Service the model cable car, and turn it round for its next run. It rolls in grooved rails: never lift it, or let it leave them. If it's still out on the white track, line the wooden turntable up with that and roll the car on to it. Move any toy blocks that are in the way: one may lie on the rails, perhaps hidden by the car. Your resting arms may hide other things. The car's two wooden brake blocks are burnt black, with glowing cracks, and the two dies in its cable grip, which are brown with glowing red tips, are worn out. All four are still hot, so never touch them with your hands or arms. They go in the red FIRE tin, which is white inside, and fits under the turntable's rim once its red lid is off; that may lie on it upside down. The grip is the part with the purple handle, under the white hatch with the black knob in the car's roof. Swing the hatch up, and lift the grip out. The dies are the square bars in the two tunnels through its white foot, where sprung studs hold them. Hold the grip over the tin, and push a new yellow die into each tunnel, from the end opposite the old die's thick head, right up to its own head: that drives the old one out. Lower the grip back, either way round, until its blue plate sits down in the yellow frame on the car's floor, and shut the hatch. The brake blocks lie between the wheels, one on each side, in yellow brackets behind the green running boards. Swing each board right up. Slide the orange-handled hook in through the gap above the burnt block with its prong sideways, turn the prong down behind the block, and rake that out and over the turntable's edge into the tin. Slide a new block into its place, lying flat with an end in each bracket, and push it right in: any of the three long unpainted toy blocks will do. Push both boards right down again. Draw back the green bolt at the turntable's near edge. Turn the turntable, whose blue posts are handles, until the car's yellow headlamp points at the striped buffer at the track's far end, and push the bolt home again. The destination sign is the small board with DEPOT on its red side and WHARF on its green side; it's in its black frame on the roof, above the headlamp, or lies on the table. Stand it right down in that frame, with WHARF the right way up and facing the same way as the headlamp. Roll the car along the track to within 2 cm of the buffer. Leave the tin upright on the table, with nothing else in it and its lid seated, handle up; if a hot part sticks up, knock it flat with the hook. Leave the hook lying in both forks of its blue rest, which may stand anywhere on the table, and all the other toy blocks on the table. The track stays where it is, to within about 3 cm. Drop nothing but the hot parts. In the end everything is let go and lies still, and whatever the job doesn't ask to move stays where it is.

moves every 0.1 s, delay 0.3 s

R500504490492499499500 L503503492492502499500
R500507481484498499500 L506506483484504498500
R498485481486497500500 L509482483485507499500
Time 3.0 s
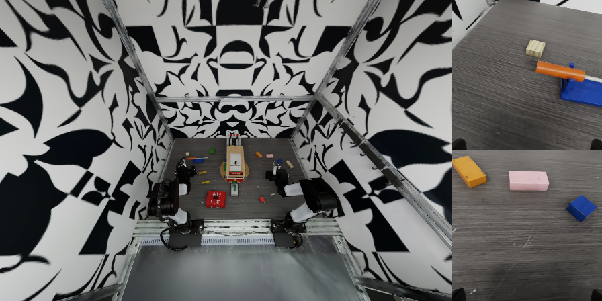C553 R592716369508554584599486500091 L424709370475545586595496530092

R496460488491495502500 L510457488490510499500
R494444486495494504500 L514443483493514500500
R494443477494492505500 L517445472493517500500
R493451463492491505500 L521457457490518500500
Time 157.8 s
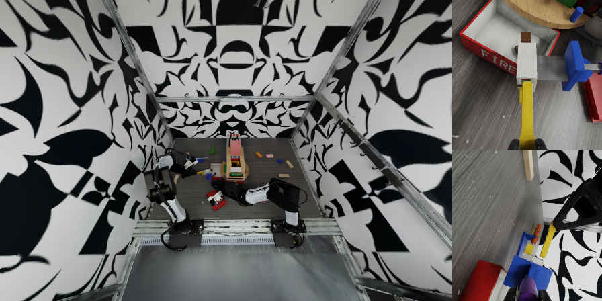C553 R473699334421536549466407513014 L445700354572568514540476411011

L498504499
L498504500
L499503500
L499502500
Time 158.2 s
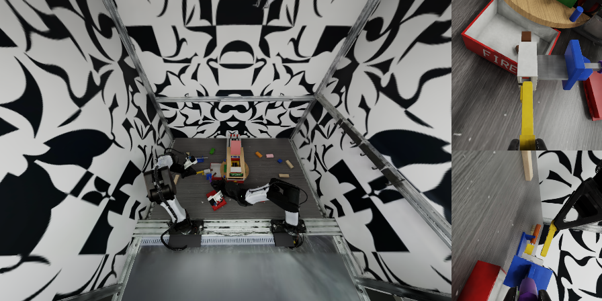C553 R473699334421535549466407513014 L445700354572568513539476411011

hold
hold
hold
L502500501
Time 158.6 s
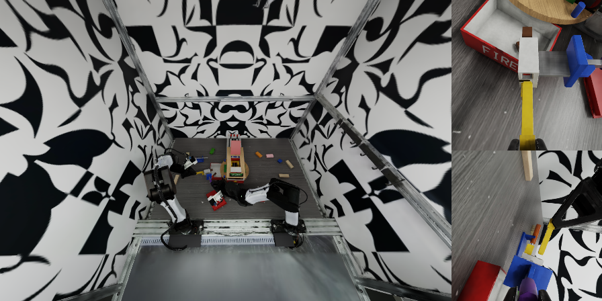C553 R473699334421535549466407513014 L444701354571569513539476411011

L505501502
L505501502
L506501503
L506501503
L507502503
L507502503
L507502503
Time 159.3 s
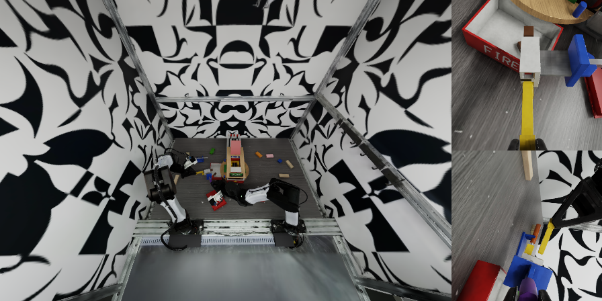C553 R473699334421535550466407513014 L444701354571570513540476411011

L509502502
L511502501
L510502500
L508502499
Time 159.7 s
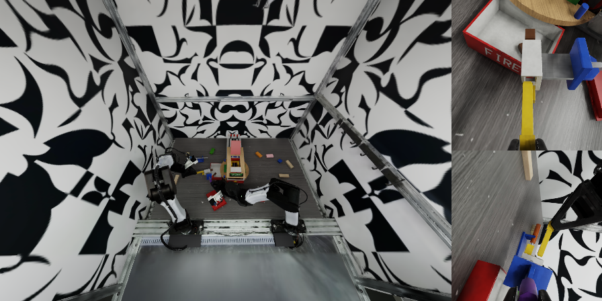C553 R473699334421535550466407513014 L445701355570570513540477411011

L507502498
L507502498
L507502497
L506502497
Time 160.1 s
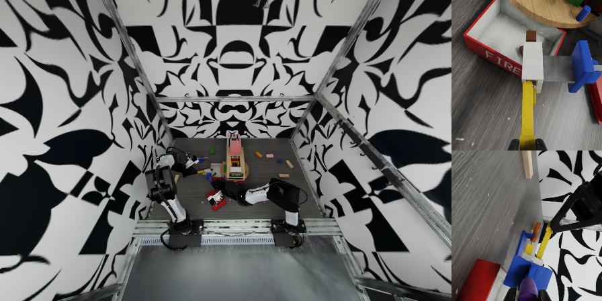C553 R473699335421535550466407513014 L446701356570570513540477411011

L506500497
R499499498 L504498499
R499498499 L503497499
R499497499 L502497499
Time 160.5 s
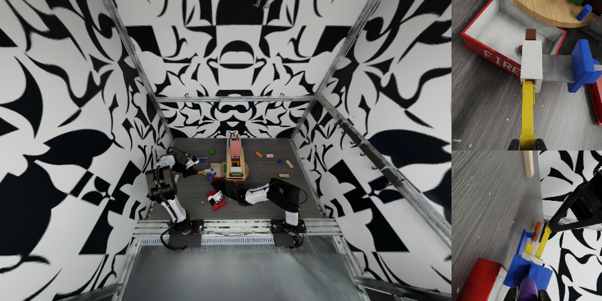C553 R473699335422536551466407513014 L447702356570570513540476412011

R499497500 L501497499
R499497499 L501497500
R499497500 L500497501
R499497500 L500498500
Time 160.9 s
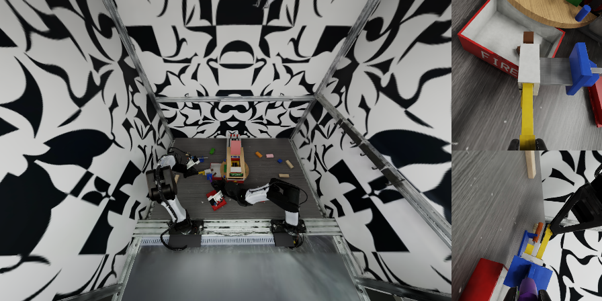C553 R473700335422537550465407513014 L447702355570570513540476412011

R499497500 L501498500
R499498500 L501498500
R499498500
hold
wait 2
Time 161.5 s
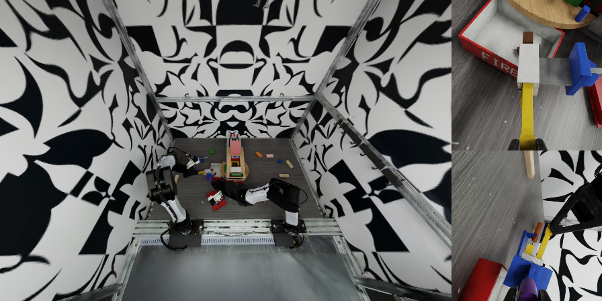C553 R473699335421536550466407513014 L447702355570570513540476411011

L495499498
L489498495
L488497495
L489498496
R502501501 L492500499
R502502502 L493500501
R502502502 L494500501
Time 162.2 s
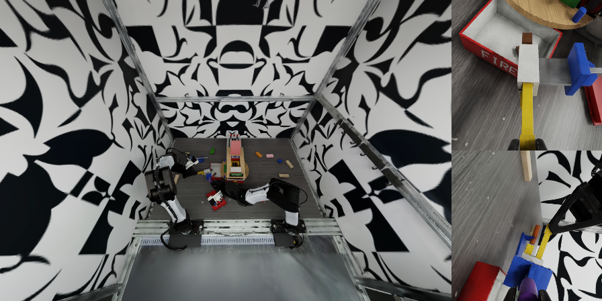C553 R472699334420535549467406513014 L446701354571569513540475412011

R502502503 L494501501
R503503502 L494501501
R502503502 L494501501
R502503501 L495502500
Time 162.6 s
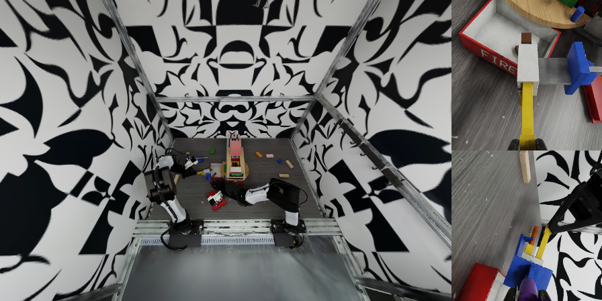C553 R472698334420534548467406512014 L446701354572568513540476412011

R501503500 L495504501
R501503499 L496505501
R500503499 L497505501
R500503499 L498503501
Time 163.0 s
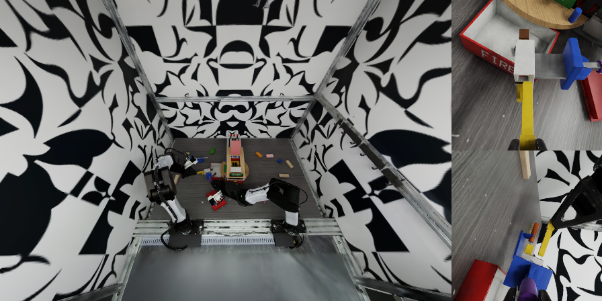C553 R473698335421534550467406512014 L445700354572568513539476411011

R500503499 L498502501
R500502499 L498502501
R500502499 L499501501
R500502498
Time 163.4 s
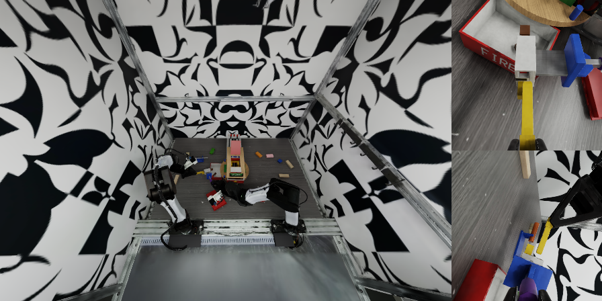C553 R473698335421534550467406513014 L445701354572569513539475411011

hold
hold
hold
hold
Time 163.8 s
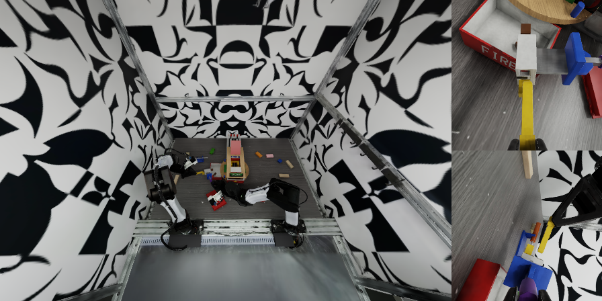C553 R473699335421535550466407513014 L444701354571569512539475411011

hold
L503500503
L506500505500502499490
L507500505
L507501504
L508500501
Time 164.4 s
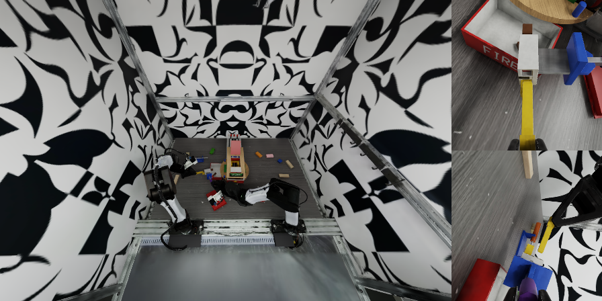C553 R473699335421535550466407513014 L444701355571569513539477411011

L507500501
L507500502
L508500502500499499490
L510501502
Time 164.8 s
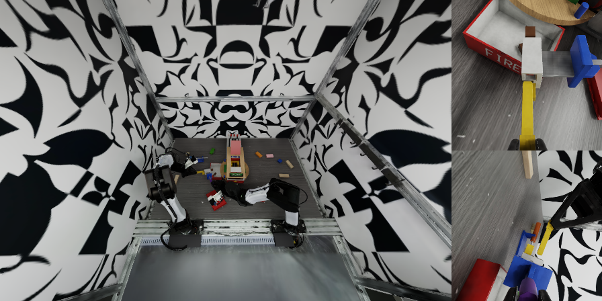C553 R473699335421535550466407513014 L445701356571570512538477411011

L511501501499500499490
L510500498
L509500497
L508500496
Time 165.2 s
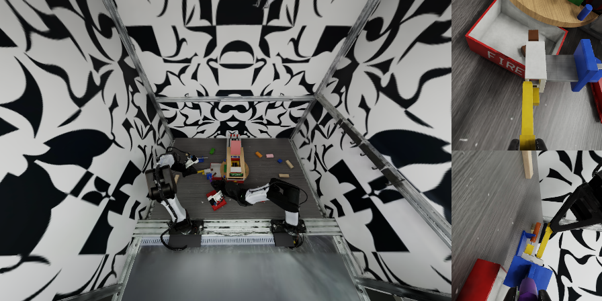C553 R473699335421535550466407513014 L446702357570570513539478411011

L508500496
L508500496
L508500496
L507500496
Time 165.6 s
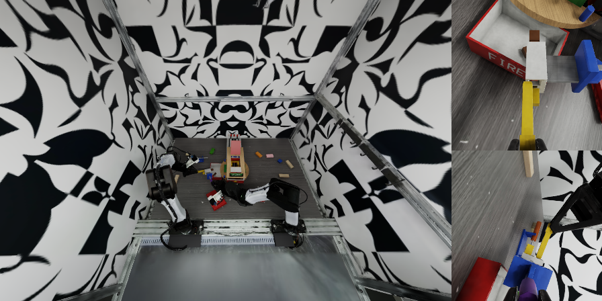C553 R473699335422536551466407513014 L446702357570570513539478411011

R499499498 L506499496
R498498498 L505498497
R498497498 L504497498
R498497498 L503497498
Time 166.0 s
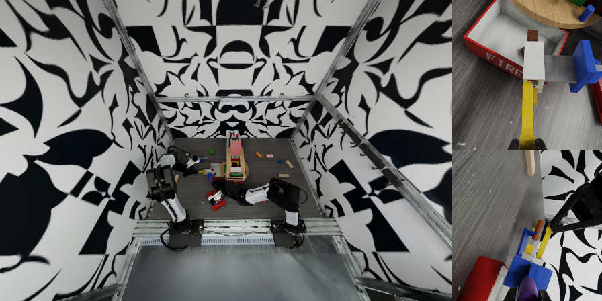C553 R473700335422536551465407514014 L447702357570570512539477411011

R499497499 L499496500
R499497500 L498496500
R499497501 L498496500
R500497501 L499497500
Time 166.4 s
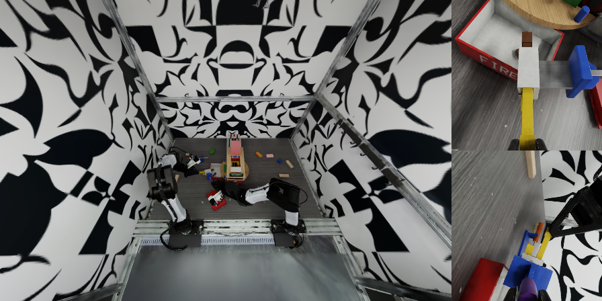C553 R473700335421537550465407514014 L449703356571570511538476411011

R500498501
hold
hold
hold
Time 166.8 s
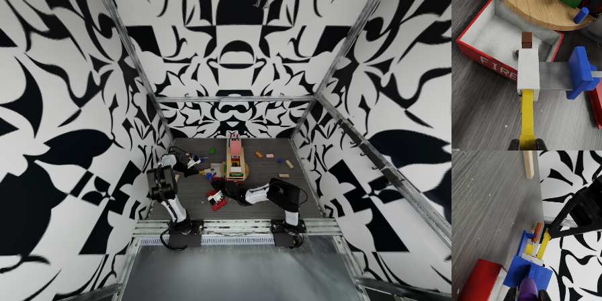C553 R473699335421536550466407513014 L449702356571570512538477410011

hold
hold
hold
L502501503500499500490
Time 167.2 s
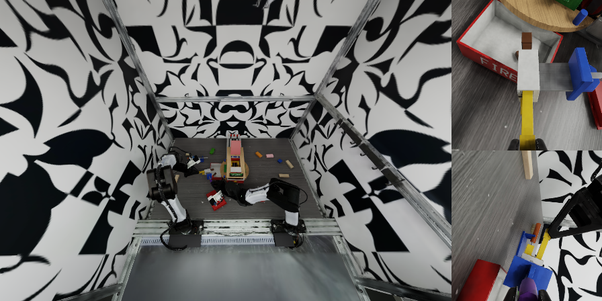C553 R473699335421535550466407513014 L449702356571569512538476411011

L503501505499498500490
L507501506
L509502508
L512503509
L513503509
L512504508
L512504508
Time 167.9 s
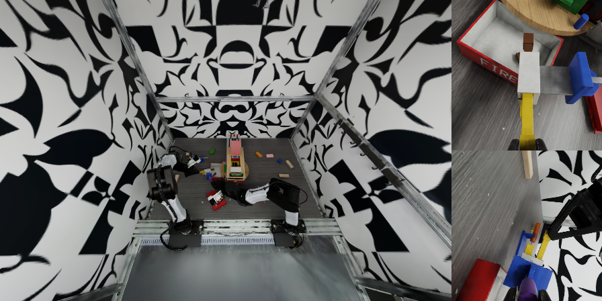C553 R473699335421535550466407513014 L450702357571569512540473412011

L512503507
L512503507503501501490
L510502505503501501490
L511502504
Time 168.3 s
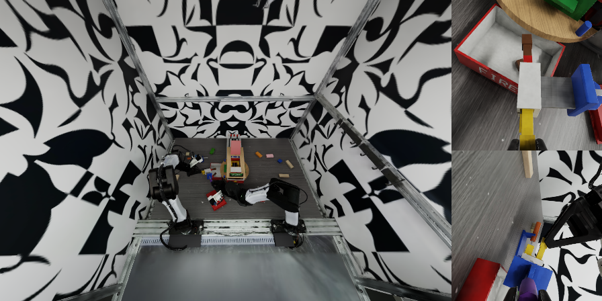C553 R473699335421535551466407513014 L453702358571569512540473412011

R498499497 L509501503
R498499497 L508501502
R498499497 L508501502
R498499497 L508501502
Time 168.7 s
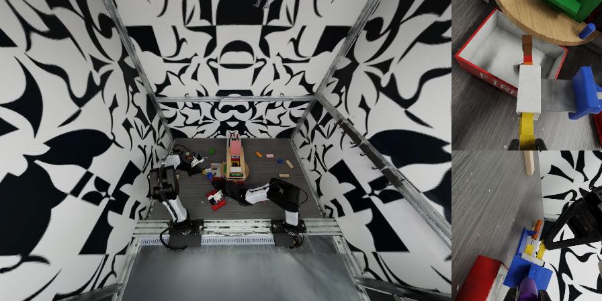C553 R474699336422536552466407513014 L454703359571569513540476412011

R498499497 L508501502
R498499497 L508501502
R498499497 L507500501
R497498496 L506500500
R497498495 L506500500
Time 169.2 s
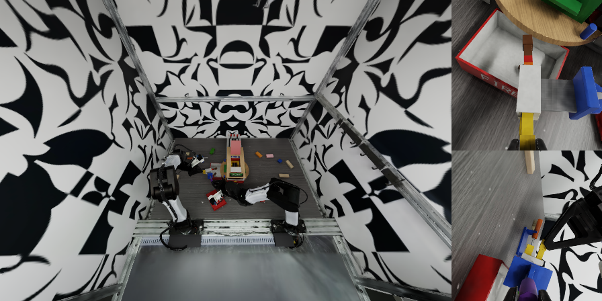C553 R474700336422536552466407513014 L455703359571569513540477411011

R497498496 L506500500
R497498496 L506500500
R497498495 L506500500
R497498495 L506500500
R497498495 L506500500
R497498496 L505500500
R497498495 L506500500
R497498495 L506500500
R497498495 L504501503499502499491
R497498495 L502501507499503498491
R497498495 L507502507499504498491
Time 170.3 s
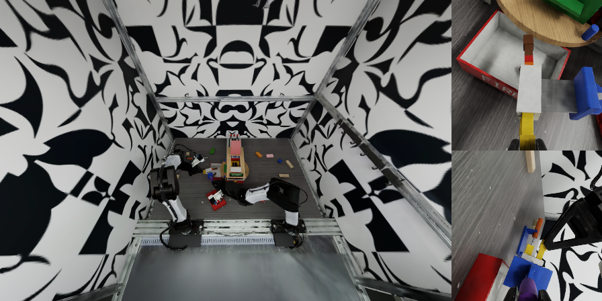C553 R474700336423536552466407514014 L455703360570570514540477411011

R497499495 L511502507500504498491
R497499495 L514503507501504498491
R497499495 L516503506500504498491
R496498495500497501490 L515503505500503498491
R495498494500497502490 L513502504499503497491
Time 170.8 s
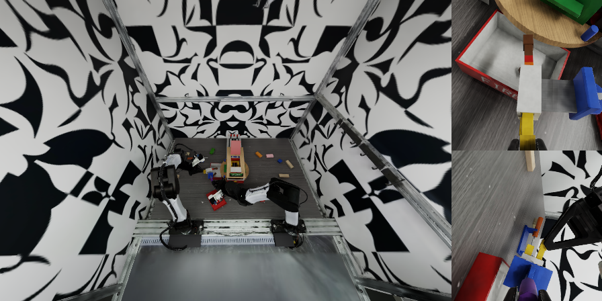C553 R474700337423536553466407514014 L455703360571570512539476411011

R495497494500496502490 L512502504499503497491
R495497494500496502490 L512502503499503497491
R494497494500496502490 L512502503499503497491
R494496494500496502490 L512501503499503497491
